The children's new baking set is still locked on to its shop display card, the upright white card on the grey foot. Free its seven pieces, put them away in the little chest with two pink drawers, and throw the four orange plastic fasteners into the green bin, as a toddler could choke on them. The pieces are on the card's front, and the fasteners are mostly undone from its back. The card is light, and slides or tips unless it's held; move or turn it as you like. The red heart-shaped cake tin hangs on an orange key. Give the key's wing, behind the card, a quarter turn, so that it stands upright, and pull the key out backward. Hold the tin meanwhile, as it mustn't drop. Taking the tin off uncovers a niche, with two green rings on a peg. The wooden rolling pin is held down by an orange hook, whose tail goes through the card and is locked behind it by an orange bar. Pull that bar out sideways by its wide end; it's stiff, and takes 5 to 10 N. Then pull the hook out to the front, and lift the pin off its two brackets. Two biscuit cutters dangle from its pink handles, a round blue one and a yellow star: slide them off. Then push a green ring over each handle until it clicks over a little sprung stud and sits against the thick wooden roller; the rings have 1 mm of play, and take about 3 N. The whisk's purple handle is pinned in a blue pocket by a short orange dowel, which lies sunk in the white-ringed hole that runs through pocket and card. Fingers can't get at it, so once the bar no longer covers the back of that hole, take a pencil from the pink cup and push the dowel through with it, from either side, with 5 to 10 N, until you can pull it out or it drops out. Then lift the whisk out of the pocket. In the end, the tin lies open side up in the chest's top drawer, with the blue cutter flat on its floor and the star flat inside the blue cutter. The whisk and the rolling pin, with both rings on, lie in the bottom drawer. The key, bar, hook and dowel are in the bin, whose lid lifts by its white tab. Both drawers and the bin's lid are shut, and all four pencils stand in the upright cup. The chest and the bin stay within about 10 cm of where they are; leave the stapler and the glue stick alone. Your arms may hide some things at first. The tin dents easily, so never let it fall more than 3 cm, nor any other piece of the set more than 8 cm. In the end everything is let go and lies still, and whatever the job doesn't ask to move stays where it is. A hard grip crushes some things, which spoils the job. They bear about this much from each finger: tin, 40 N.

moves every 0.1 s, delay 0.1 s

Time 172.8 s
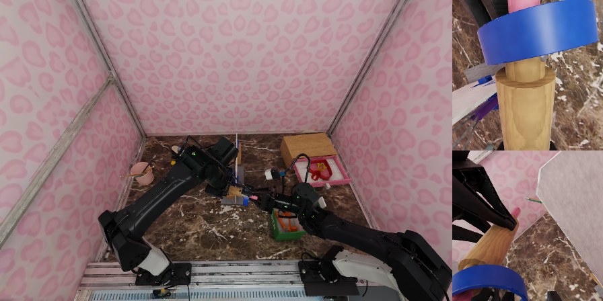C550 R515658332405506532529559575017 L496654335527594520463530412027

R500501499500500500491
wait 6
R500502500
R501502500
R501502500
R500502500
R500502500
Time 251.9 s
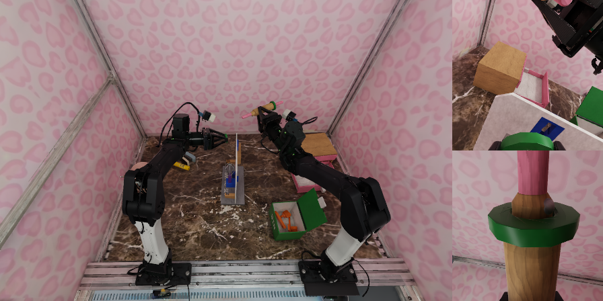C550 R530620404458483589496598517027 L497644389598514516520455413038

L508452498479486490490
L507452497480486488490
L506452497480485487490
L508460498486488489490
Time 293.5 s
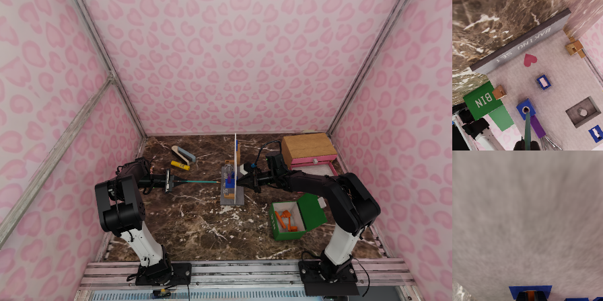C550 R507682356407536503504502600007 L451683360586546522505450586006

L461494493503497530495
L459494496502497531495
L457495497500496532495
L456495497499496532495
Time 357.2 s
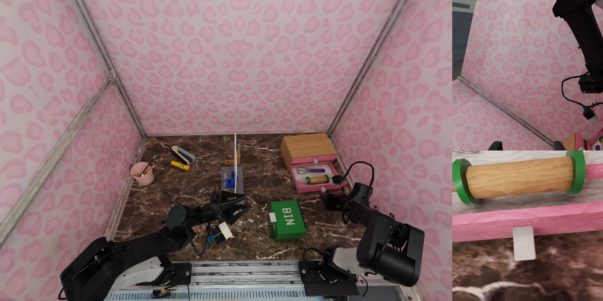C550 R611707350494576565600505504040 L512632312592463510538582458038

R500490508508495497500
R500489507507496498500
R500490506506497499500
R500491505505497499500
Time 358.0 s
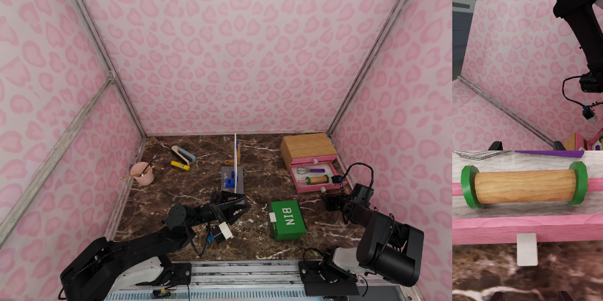C550 R611705351493573568600502508040 L512632312592463510538582458038

R500497501
hold
hold
hold
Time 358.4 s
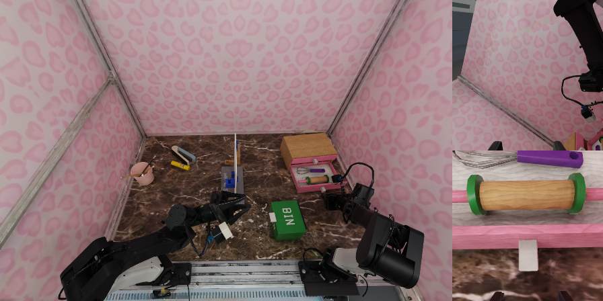C550 R611704352493571570600501509040 L512632312592463510538582458038

hold
R499501513
R497501526
R498500539
R500497547500501500500
R503494550501503499500
R503496550501504499500
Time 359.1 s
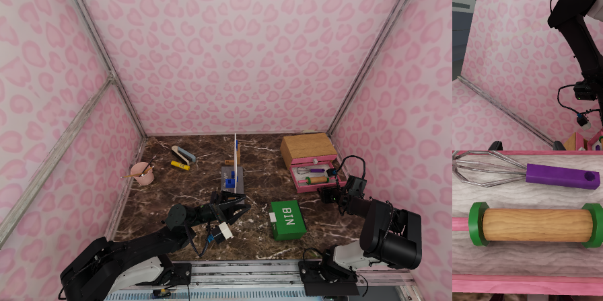C550 R608705362490572569599502512040 L512632312592463510538582458038

R502497551501504499500
R502497552502504499500
R502497549502504499500
R502497544502505499500
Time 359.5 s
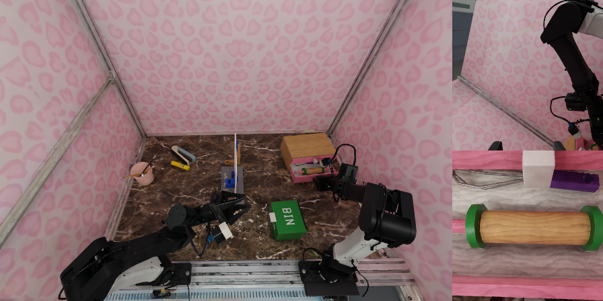C550 R607705376489572568599502513040 L512632312592463510538582458038

R502497537501504499500
R503498526501504499500
R503499522501504499500
R501501520500503499500
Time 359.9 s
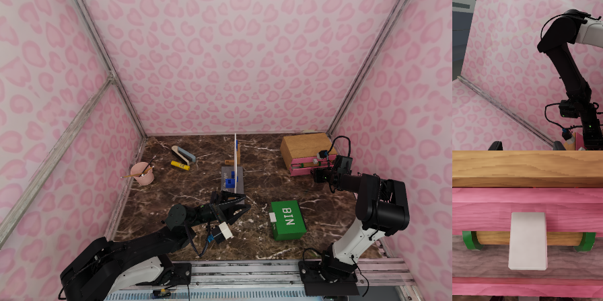C550 R607704385491571569599502512040 L512632312592463510538582458038

R500502521
R500502520
R501502517499503499500
R501502516499503500500
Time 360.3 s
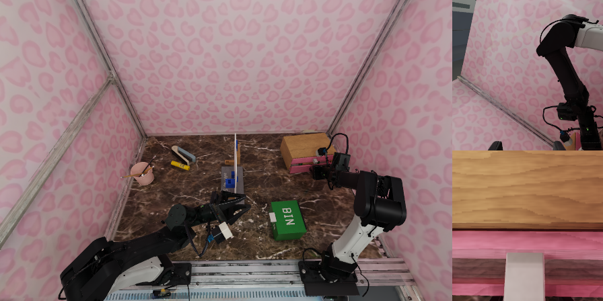C550 R607704389491571570599501511040 L512632312592463510538582458038

R501502516
R500503515
R500504512
R500504509
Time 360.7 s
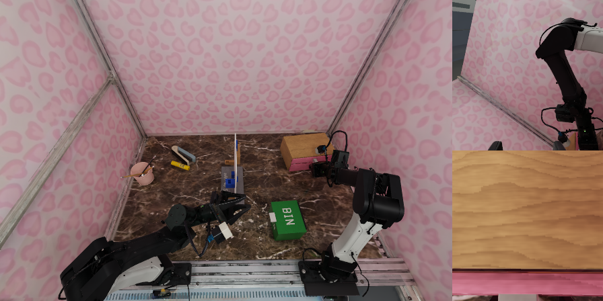C550 R607704392491571570599501511040 L512632312592463510538582458038

R500504506
R500504506
R500504506
R500504506
R500504504
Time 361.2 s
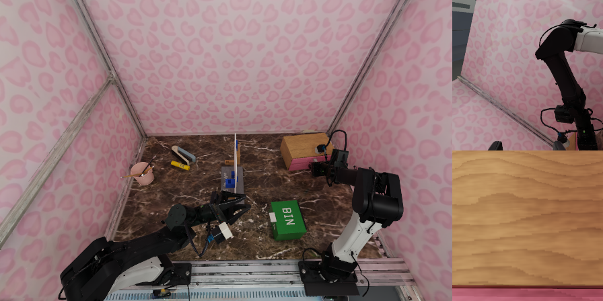C550 R607704393492571570599501510040 L512632312592463510538582458038

R500504502
R500502502
hold
hold
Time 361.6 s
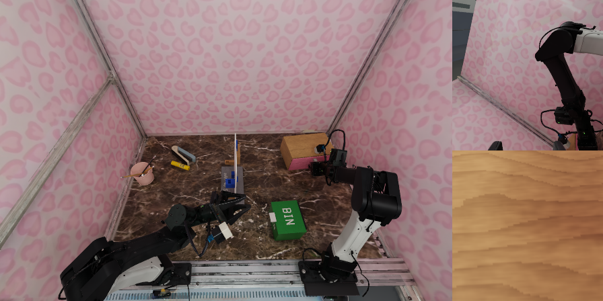C550 R607705394493572569600502509040 L512632312592463510538582458038

hold
R500499501
R500499501
R500499501
R499499501
R500498501
R500499501
R499499501
R500499501
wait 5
R500499492
R501499485
R502499480
R502497477
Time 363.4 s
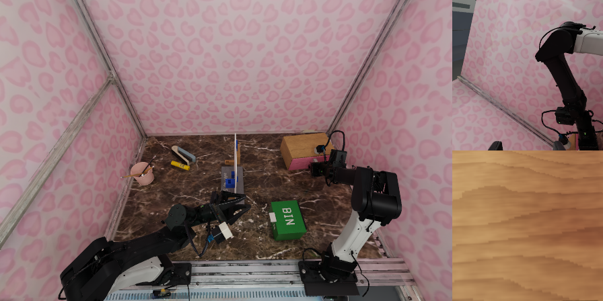C550 R607706393493572569600501509040 L512632312592463510538582458038

R503493479
R503491481
R504494481
R504497480
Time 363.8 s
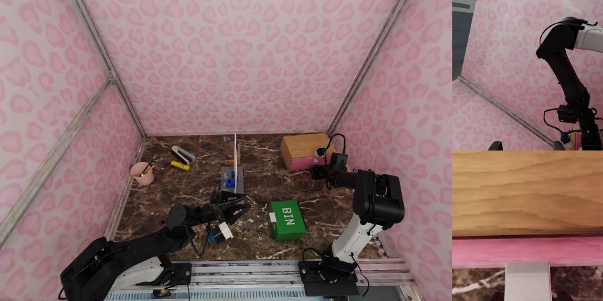C550 R607706389493571570600502508040 L512632312592463510538582458038

R503497480
R503497481
R502496484
R502497487
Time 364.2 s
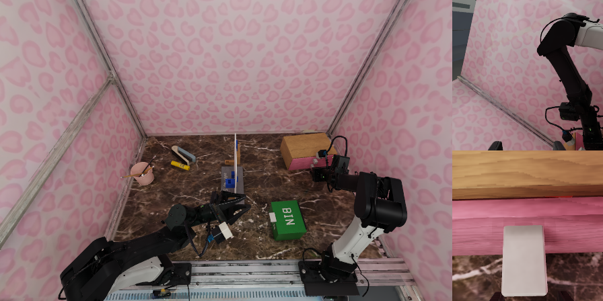C550 R607706386493571570600502508040 L512632312592463510538582458038

R501497489
R502498489
R502498489
R502498489
R501498490
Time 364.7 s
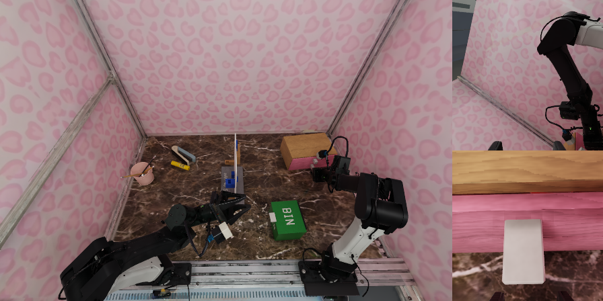C550 R608705386493571570600501508040 L512632312592463510538582458038

R500501492
R498504494
R499505495
R499504497
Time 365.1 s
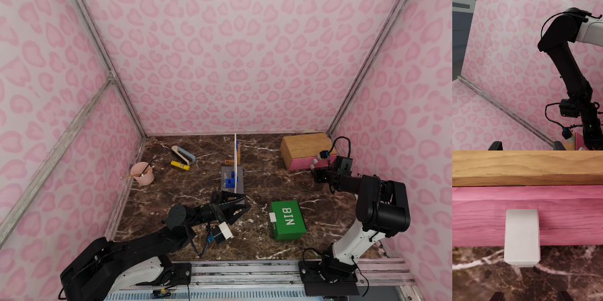C550 R608704384493571570600501509040 L512632312592463510538582458038

R500502498
hold
hold
hold
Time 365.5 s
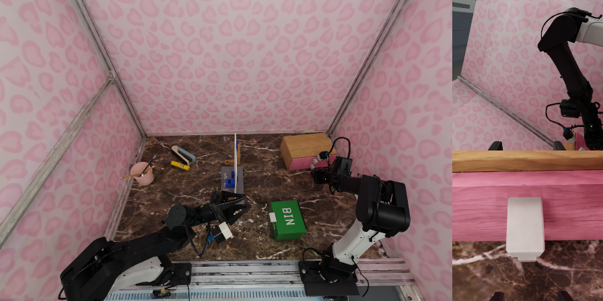C550 R607705383492572569600502509040 L512632312592463510538582458038

hold
hold
hold
hold
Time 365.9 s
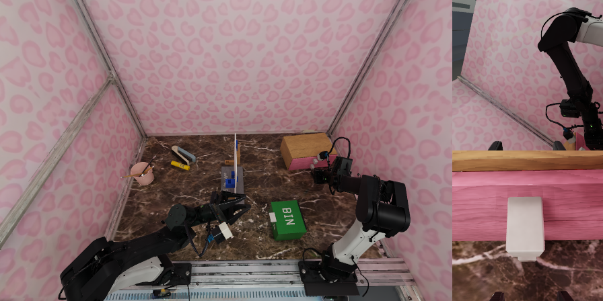C550 R607705383492572569600502509040 L512632312592463510538582458038

hold
hold
hold
hold
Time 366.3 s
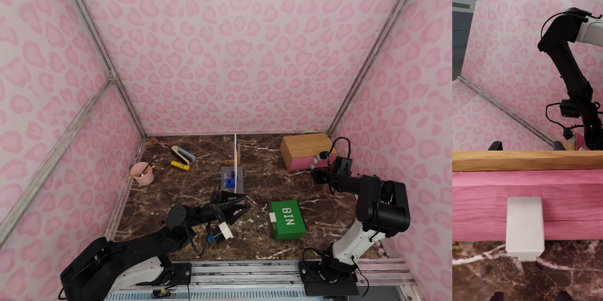C550 R607705383492572569600502509040 L512632312592463510538582458038

hold
hold
hold
hold
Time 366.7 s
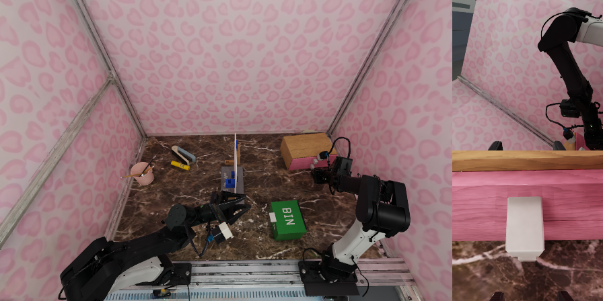C550 R607705383492572569600502509040 L512632312592463510538582458038

done
